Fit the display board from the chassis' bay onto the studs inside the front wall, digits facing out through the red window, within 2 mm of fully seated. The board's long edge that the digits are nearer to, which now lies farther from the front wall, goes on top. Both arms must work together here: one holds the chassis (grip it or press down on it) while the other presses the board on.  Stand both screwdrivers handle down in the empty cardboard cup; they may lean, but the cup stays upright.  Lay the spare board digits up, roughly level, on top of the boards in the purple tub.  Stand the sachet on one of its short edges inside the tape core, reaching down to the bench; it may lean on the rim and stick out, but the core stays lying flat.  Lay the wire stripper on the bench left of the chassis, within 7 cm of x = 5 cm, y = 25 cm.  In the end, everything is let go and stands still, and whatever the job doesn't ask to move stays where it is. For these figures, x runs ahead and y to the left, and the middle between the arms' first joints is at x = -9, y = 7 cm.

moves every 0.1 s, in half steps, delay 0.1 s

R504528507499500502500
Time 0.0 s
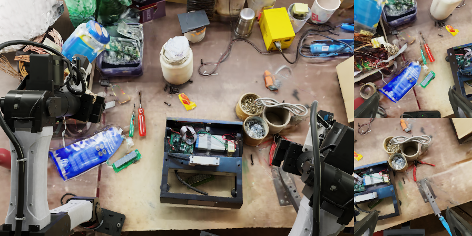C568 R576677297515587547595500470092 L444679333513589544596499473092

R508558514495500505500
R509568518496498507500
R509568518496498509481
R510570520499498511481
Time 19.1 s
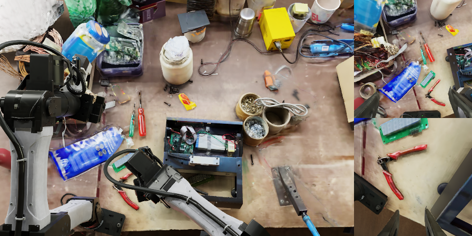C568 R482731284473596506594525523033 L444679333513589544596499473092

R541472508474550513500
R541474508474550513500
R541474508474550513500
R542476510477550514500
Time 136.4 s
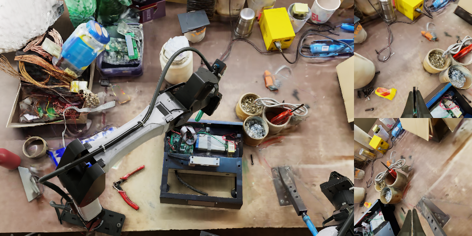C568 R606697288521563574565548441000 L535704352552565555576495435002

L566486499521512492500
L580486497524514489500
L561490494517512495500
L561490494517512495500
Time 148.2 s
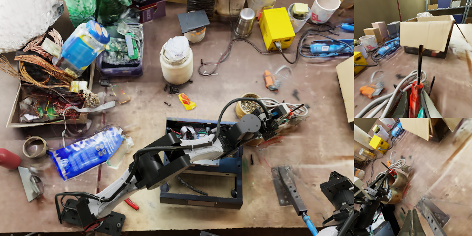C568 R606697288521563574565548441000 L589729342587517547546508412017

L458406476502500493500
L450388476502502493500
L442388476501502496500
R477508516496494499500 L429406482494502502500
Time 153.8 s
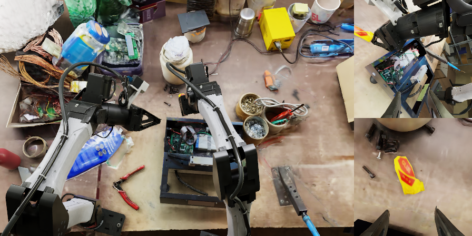C568 R517742357491595528597502523060 L488703329585551507548427451034

R494500510 L501460498511502493500
R496502507 L504460499511502493500
R496502507 L504460499511502493500
R496502507 L503460497511502493500
R496502507 L501460498511502493500
R496502507 L501460498511502493500
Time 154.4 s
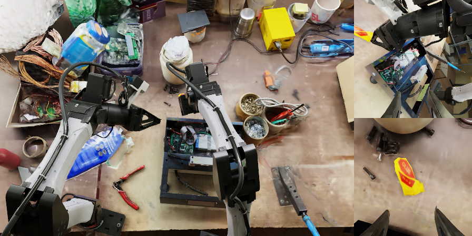C568 R516742357491595529597502523060 L488703329585551507548427451034

R495502505 L502460499511502493500
R497502505 L504460499511502493500
R499502504 L502460499511502493500
R499500504 L502460499511502493500
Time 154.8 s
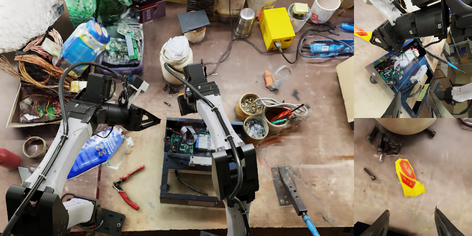C568 R516742357492595529597500524060 L488703329585551507548427451034

R499498504 L504460499511502493500
R499496504 L504460499511502493500
R499498504 L502460499511502493500
L502460499511502493500
L503460497511502493500
L504460499511502493500
L502460499511502493500
L502460499511502493500
L504460499511502493500
L504460499511502493500
L502460499511502493500
L501460498511502493500
R500510506500498500500 L504460499511502493500
R499520513500496500500 L502460499511502493500
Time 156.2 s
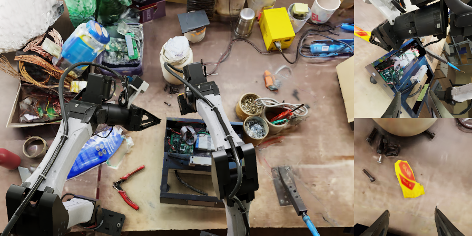C568 R516742358493595530597500524060 L488703329585551507548427451034

R500530515500494500500 L503460497511502493500
R501530512498494501500 L502460499511502493500
R502520508 L502460499511502493500
R502516508 L504460499511502493500
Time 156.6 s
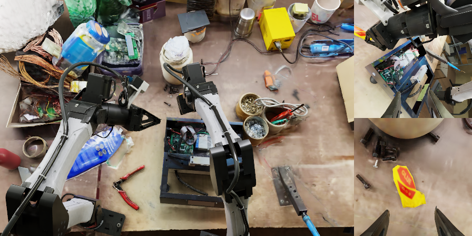C568 R515748360493595530596499527060 L488703329585551507548427451034

R504512507 L504460499511502493500
R503514505 L502460499511502493500
R505516503 L502460499511502493500
R505518503 L502460499511502493500
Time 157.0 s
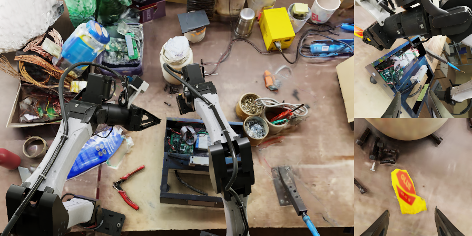C568 R515749362492595531596499528060 L488703329585551507548427451034

R504520501 L504460499511502493500
R506516498 L502460499511502493500
R505510497 L502464499509502494500
R507506496 L502468499507502494500
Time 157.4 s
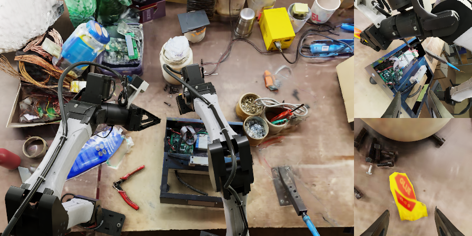C568 R515751362492595531596499528060 L488702329586551508547428449034

R507506496 L502470499507502494500
R507506496 L502472499507502494500
R505506497 L502472499507502496500
R505506497 L502472499507502496500
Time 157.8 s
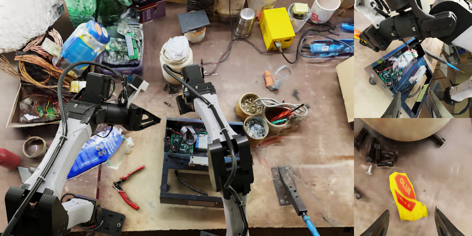C568 R515751362492595531596499528060 L488701329586550508547428449034

R505506497 L502472499507500496500
R505504497 L502474499505500497500
R507504496 L501474498505500497500
R507504496 L502474499505500497500
R505504497 L502474499505500497500
R505504497 L502474499505500497500
R507504496 L502474499505500497500
R507504496 L502474499505500497500
R505504497 L501478498
R505504497 L501486498
R507504496 L501494498
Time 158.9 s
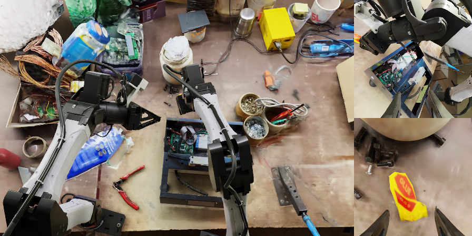C568 R515751362492595531596499528060 L488698329587549509546429447034

R507504496
R507504496
R505504497
R505504497
R503504495
R503504495
R503504495
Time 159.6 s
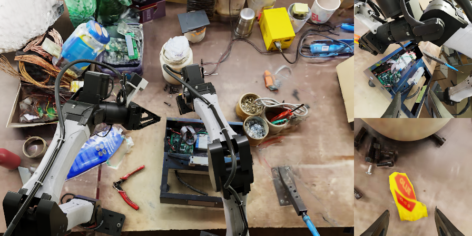C568 R515751362492595531596499528060 L488698329587549509546429447034

R503504495
R505510495499490502500
R503516495496480501500
R506522490494482502500
R507528488492486500500
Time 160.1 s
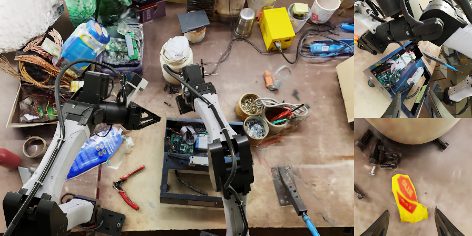C568 R514752363490595531594499534060 L488698329587549509546428447034

R507522488492492500495
R505516488494496502495
R506516490494498502494
R506514490494500502494
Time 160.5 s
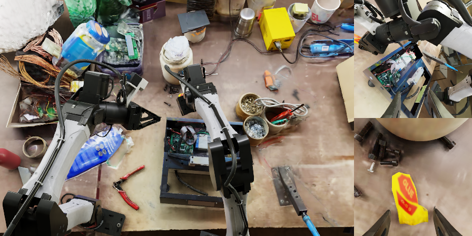C568 R515753363489595530593499537055 L488698329587549509546428447034

R505516488494500502494
R503514489494500502494
R503516489494500502494
R503516489494500502494
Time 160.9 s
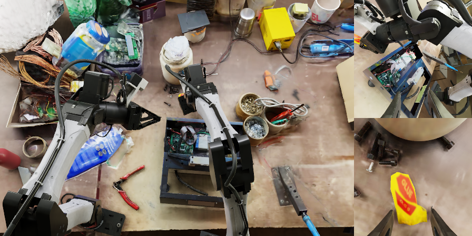C568 R515753363489595530593499537046 L488698329587549509546428447034

R503516489494500502494
R503516487494500502494
R503516487494500502494
R503514487494500502495
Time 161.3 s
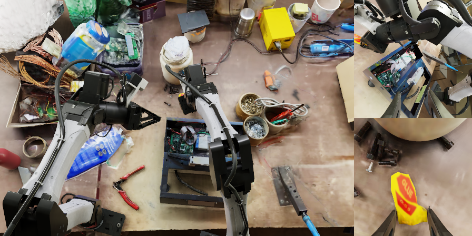C568 R515753363489595530593499537041 L488698329587549509546428447034

R503516487494500502495
R503516487494500502507
R503514487494500502500
R503516487494500500500
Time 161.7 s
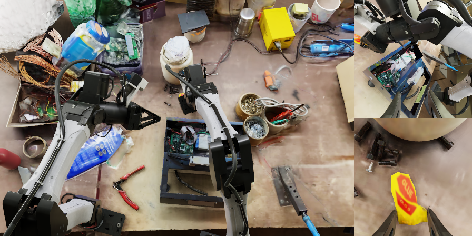C568 R515753363489595530593499537041 L488698329587549509546428447034

R503516487494500502500
R503514487494500502500
R503516487494500500500
R503516487494500502500
R503514487494500502500
R503516487494500500500
R503516487494500502500
R503514487494500502500
R503516487494500502500
R503516487494500502500
R503516487494500500500
R503514487494500502500
R503514487494500502500
R503514487494500502500
R503516487494500500500
R503514487494500502500
R501514489494500502500
R501514487494500502500
R503498487494500502500
R502480485494500502500
R502464485
R503448489
R500430494505498503500
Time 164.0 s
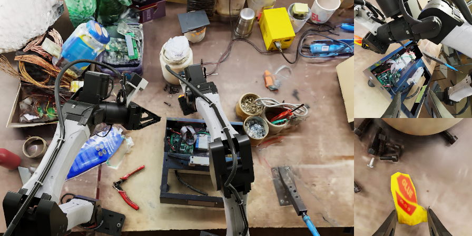C568 R515752360489596526593501538041 L488698329587549509546428447034

R499414496512494505500
R493394488522484511500
R487382474531474515500
R484382463536466517500
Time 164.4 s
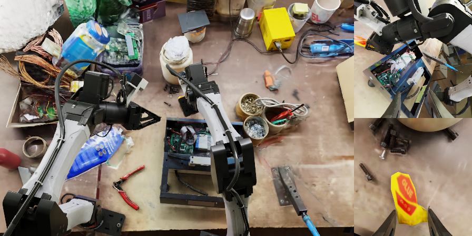C568 R514742357482593532589502545041 L488698329587549509546428447034

R481394453533462516500
R479408446531460515500
R477416444533460514500
R476420440535460514500
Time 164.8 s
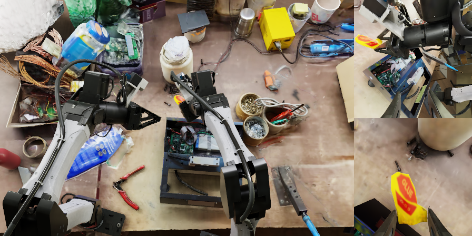C568 R511732351470586541581500559041 L488698329587549509546428447034

R477420438535460514500
R477424436536460511500
R475428436536460511500
R474436433537460509500 L489506490496504501500
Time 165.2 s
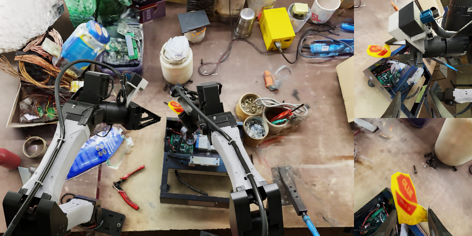C568 R508723343456576548568493573041 L488698329587549509546428447034

R473442429537460509500 L479512483492506502500
R472450425537462509500 L473514482494508502505
R470456427537464507500 L472510487499510498505
R477466444526472505500 L481502493505510497500
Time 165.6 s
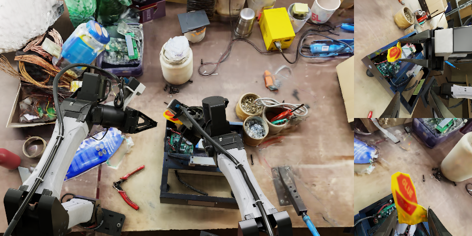C568 R505717333443562554554479582041 L484701325586552501546424454039

R478474448522476504500 L491502496509508495500
R477480452522478504500 L497502495507508496500
R476482450521478503500 L496506493501506498500
R477482454519480503500 L496508493
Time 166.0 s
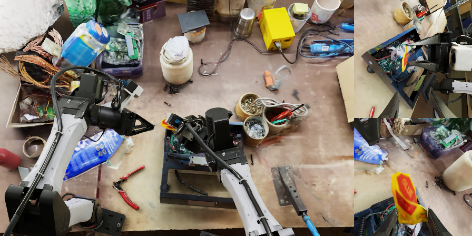C568 R503716328438557554547472584041 L483702324586551499545424452039

R480482464515484502500 L497506495
R486484473509490502500 L501506496
R489484480507492502500 L507510496
R490484484505494503500 L511512495
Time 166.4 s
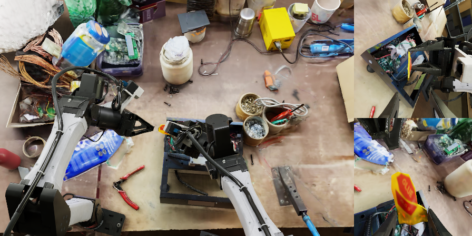C568 R502715326435554553543468584041 L483702324586551500544426450039

R491486484505496503500 L514516490
R492486486505496503500 L514520484492500500500
R492486486 L508518483492500500500
R492484486 L502516485492500500500
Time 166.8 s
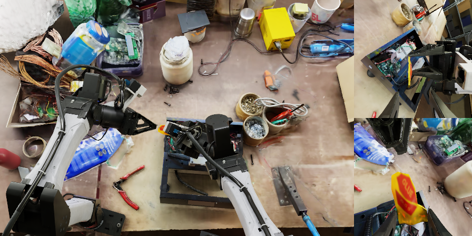C568 R502715326435554553543468585041 L485703325586551499543426449039

R492486486 L501514487
R492484486 L501514487
R492486486 L501514487
R492486486 L501514487
R492486486 L501514487
R492486486 L499512490
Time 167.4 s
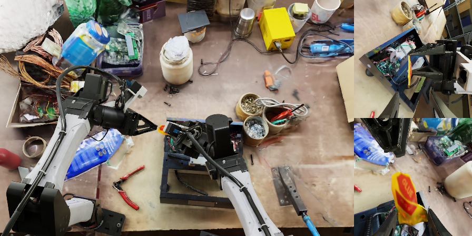C568 R502715325435554553543468585041 L485704324586551498544424451039

R492486486 L500506494
R493488488
R496492493
R499498496
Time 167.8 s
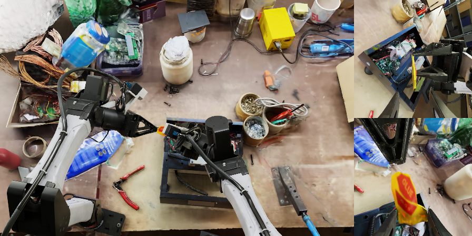C568 R501713324433552553542466585041 L485705324586551498544424452039

hold
hold
hold
hold
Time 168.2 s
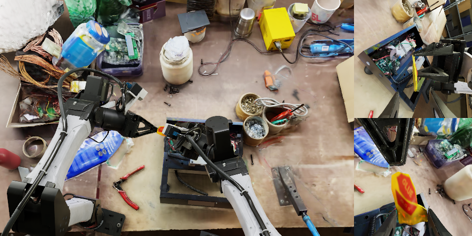C568 R501713324433552553542467585041 L485705323586551498544424452039

hold
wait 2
L510504499
L520508499
L526512495
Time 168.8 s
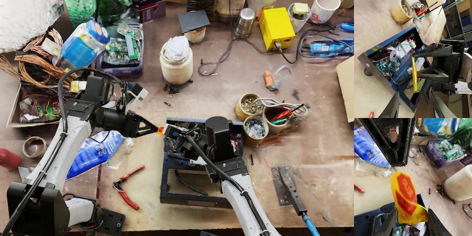C568 R501713324433552553542467585041 L487705324587550498542425449039

L522514496494496502500
L516514498495496503500
L508512500493496506500
L507512502495496505500
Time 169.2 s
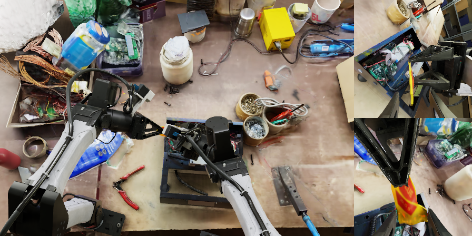C568 R501713324433552553542467585041 L491706323587549497541424450039

L507514504497496505500
L509516504497496505500
L511518501497496505500
L505514503497496505500
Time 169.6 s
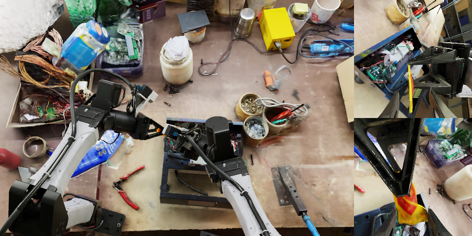C568 R501713324433552553542467585041 L493707323587549498541424449039

L501512502497496505495
L497508505499496504495
L497506505499496504494
L497506505499496504494
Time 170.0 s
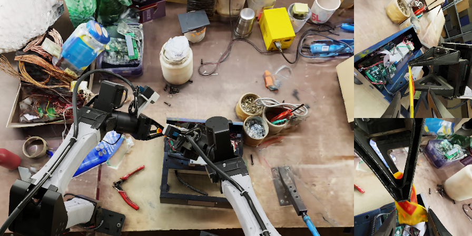C568 R501713324433552553542467585041 L494708322587549498542424451033

L497506505501498504494
L497506505501498504494
L497506503501498504494
L497506503501498504494
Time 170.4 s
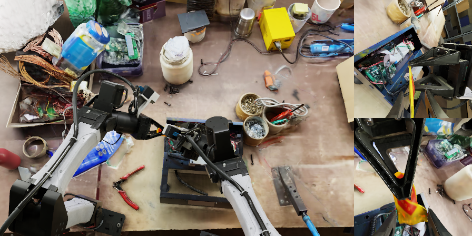C568 R501713324433552553542467585041 L494708323587549498542424451023

L497506505501498504494
L497504505501498504494
L497504505501498504494
L497504505501498504494
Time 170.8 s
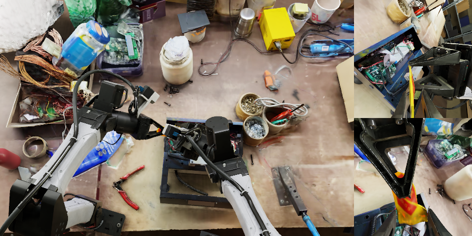C568 R501713324433552553542467585041 L494708323587549498542424451016

L497504505501498504494
L497504503501498504495
L499502502501500502495
L499500502500500500495
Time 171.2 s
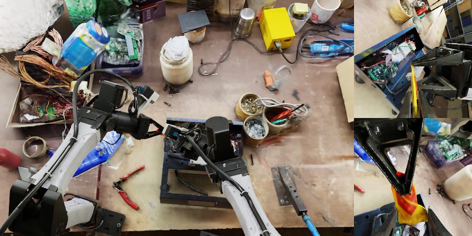C568 R501713324433552553542466585041 L494709323586551499544424451007

L499500502500500500495
hold
hold
hold
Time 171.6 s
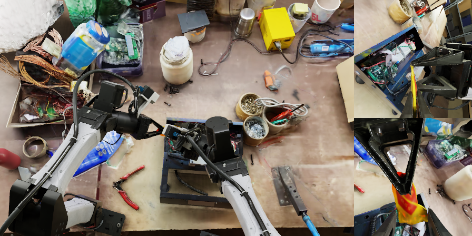C568 R501713324433552553541466585041 L494709323586551499543425451004

hold
L500500500498500501507
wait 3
R500500500500500500518
R500500500500500500518
R500500500500500500510
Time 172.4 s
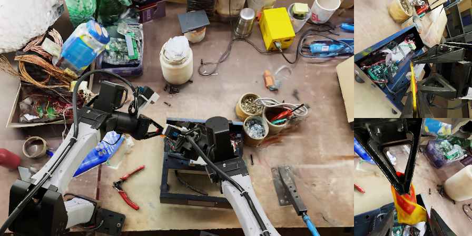C568 R501713324433552553541466585058 L493709322586551498544424451004

L501498504
L501498504
L501498504
L501498504
L501498504
R512490491 L482486503
R524482481 L466474503
R535474476 L440476510514492505500
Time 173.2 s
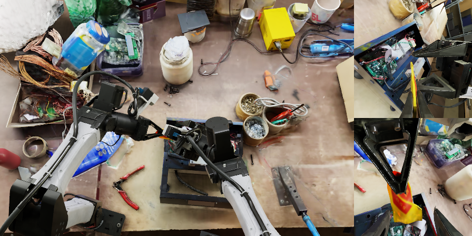C568 R502712322433553552541468585058 L489709321585552496546422457004

R542470478 L427484515525486510500
R537480482 L430492510526486514500
R543484482 L425504506524486520500
R554488479 L418520501519484526500
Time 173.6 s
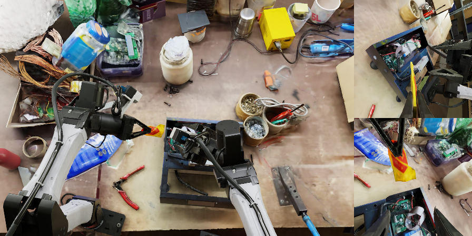C568 R507709319433553553542468585058 L480706322583555507552427456004

R560486478 L416526502518482528500
R560484478506496498500 L413528498518482530500
R558484478506494498500 L408532496515480531500
R557482481508494500500 L408534496513482532500
